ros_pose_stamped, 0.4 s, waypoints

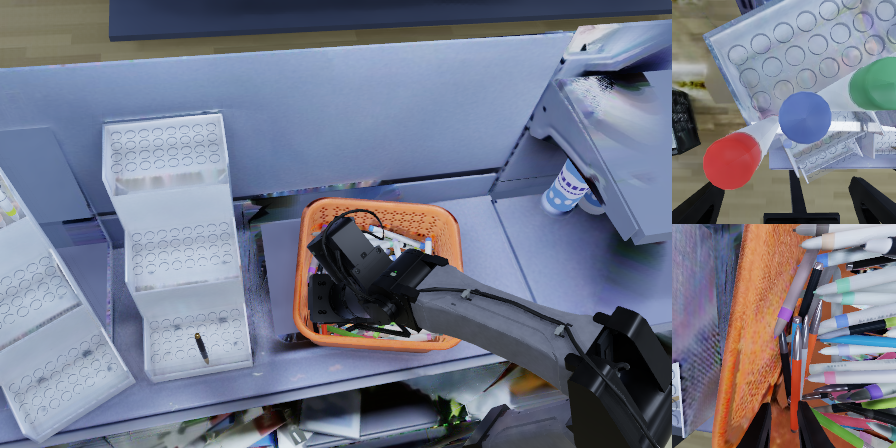R 263 -124 90, 38 21 -90, -5 -97 -25, 21. L 270 357 302, 43 -1 -90, -1 -100 1, 92. Camera -75 7 893, 49 -18 -85, -20 -97 9
right_pose: {position: {x: 0.2626, y: -0.1241, z: 0.0896}, orientation: {x: -0.974, y: 0.047, z: -0.190, w: 0.118}}
right_gripper: {position: 0.0208}
left_pose: {position: {x: 0.2703, y: 0.3572, z: 0.3019}, orientation: {x: 0.975, y: -0.002, z: 0.222, w: 0.007}}
left_gripper: {position: 0.0920}

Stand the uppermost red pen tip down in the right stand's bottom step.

right_pose: {position: {x: 0.2614, y: -0.1238, z: 0.0490}, orientation: {x: -0.986, y: 0.052, z: -0.136, w: 0.080}}
right_gripper: {position: 0.0207}
left_pose: {position: {x: 0.2701, y: 0.3571, z: 0.3020}, orientation: {x: 0.975, y: -0.002, z: 0.222, w: 0.007}}
